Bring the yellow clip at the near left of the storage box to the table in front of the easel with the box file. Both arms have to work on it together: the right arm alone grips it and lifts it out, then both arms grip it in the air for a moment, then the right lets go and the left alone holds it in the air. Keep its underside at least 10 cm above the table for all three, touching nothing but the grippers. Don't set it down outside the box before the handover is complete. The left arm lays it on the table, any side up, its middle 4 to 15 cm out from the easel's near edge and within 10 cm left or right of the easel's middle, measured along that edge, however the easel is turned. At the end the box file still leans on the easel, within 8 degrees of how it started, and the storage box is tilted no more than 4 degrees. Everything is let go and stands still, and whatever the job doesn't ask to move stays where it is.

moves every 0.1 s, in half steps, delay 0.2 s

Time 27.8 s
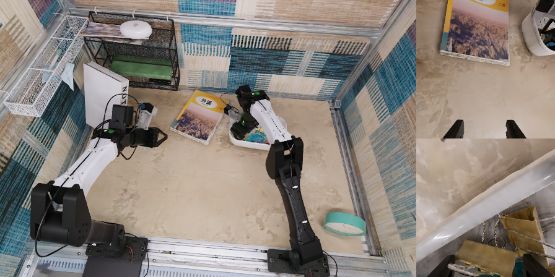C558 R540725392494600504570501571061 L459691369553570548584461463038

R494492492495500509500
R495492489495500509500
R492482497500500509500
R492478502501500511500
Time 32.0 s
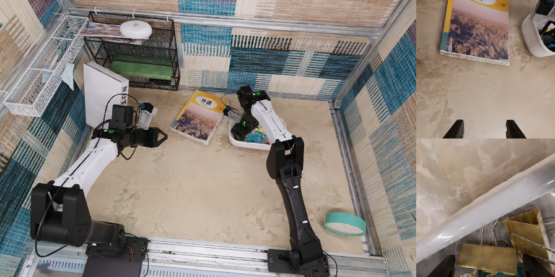C558 R539726391491600502567504575061 L459691369553570548584461463038

R501510497
R499508498
R500506500
R500506500
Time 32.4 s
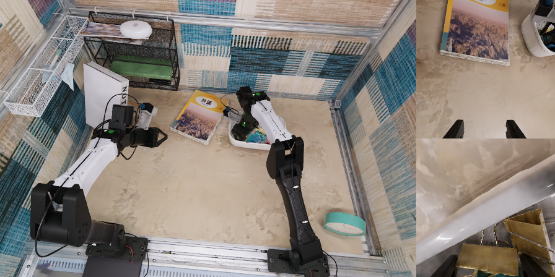C558 R539727390492600502565504575056 L459691369553570548584461463038

R500506500498502501482
R500506500498502501482
R499504498498502501487
R499504498498502501487
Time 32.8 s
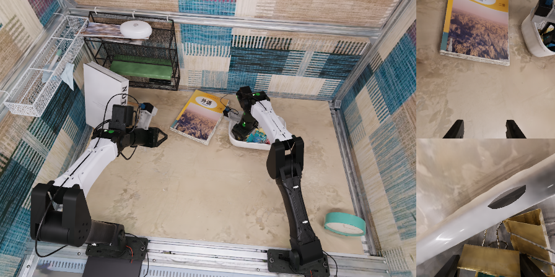C558 R540727391492600502565503576052 L459691369553570548584461463038

R499504498498502501487
R500504500
R500504500
R500504500
R500504500
R500504500
R499504498
R499504498
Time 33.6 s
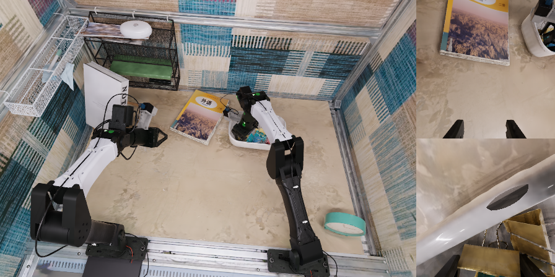C558 R539727391492600502566503575052 L459691369553570548584461463038

R499504498
R499504498
R499504498
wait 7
R501494502502498499490
R500484504
R502476508506496499490
R504470512509494500490
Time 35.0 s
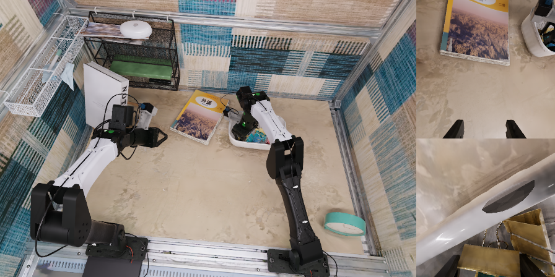C558 R539727391492600502566503575052 L459691369553570548584461463038

R504464513511494499490
R504458516513494500490
R503458514513494500490
R503458514513494500490
R501458515513494500490
R501458515513494500490
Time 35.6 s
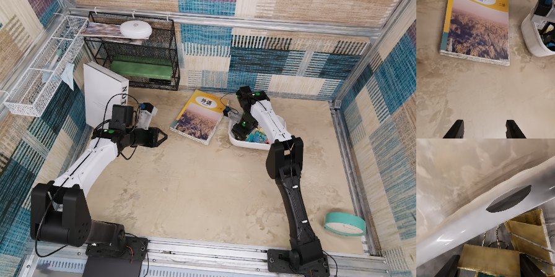C558 R539727391492600502566503575052 L459691369553570548584461463038

R501458515513494500490
R501458515513494500490
R503460514513496500490
R502460513511498499490
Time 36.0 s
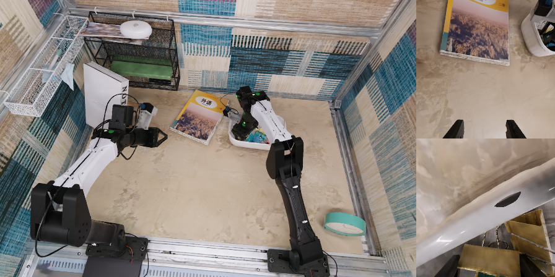C558 R539727391492600503565503576052 L459691369553570548584461463038

R502464508507498501490
R501472502
R501482497
R500490496
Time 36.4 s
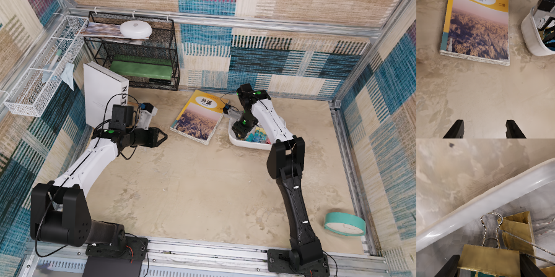C558 R539724394492599508563499577052 L459691369553570548584461463038

R499498494
R499504494
R500504496
R499504498
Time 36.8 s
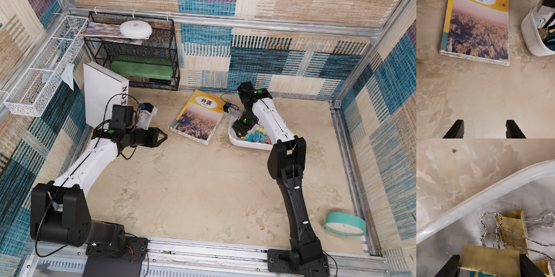C558 R539721394492599509563498577052 L459691369553570548584461463038

R499508498
R496508497
R497510499
R497510499
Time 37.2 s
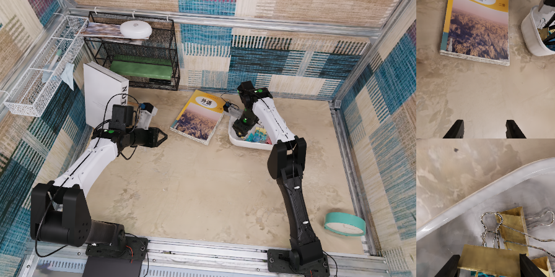C558 R539720393492599509563498577052 L459691369553570548584461463038

R499510498
R499514498
R498516496
R498516496
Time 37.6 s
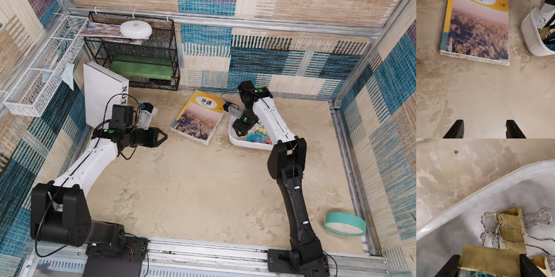C558 R539720394492599510563498577052 L459691369553570548584461463038

R498514496
R500514504500504500490
R502512513503508501490
R500506518506512504490
R498498523509516505490
R499486525512516505490
R497474526513516505490
R498464519513512505490
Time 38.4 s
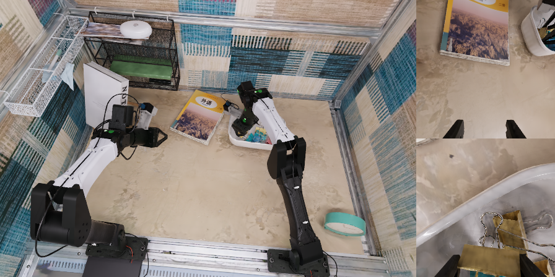C558 R539721395491599511566498575052 L459691369553570548584461463038

R496452515513508505490
R497438513516504505490
R496420511518502505490
R495402509521500505490
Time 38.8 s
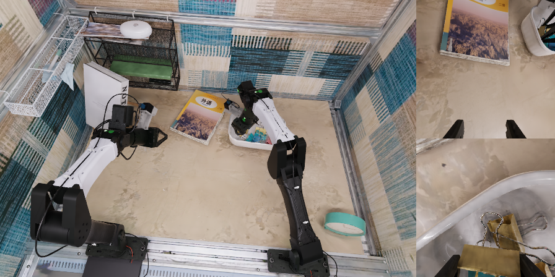C558 R539721396490599513569497572052 L459691369553570548584461463038

R495388509523500506490
R496382506524500508490
R497378504524500508490
R498386496521498507490
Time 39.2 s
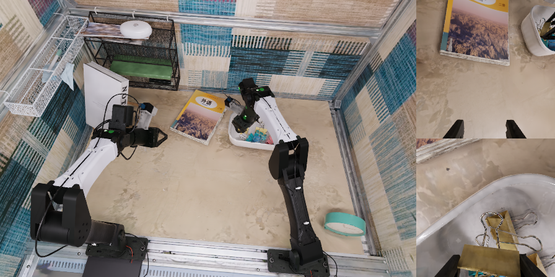C558 R539715397489598517569495572052 L459691369553570548584461463038

R498394492517498507490
R497410490514498506490
R497416490513498505490
R497426495513498505490
